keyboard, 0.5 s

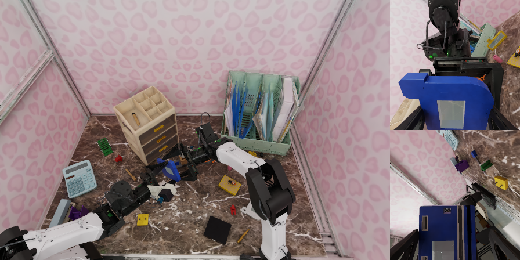R -95 715 400, -92 24 -33, 37 81 -46, 96. L -99 686 365, 72 7 69, 35 82 -45, 76. Camera 912, -1 77 63, 100 1 0

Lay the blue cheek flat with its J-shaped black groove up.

R> a6 f2 s2 L> x14
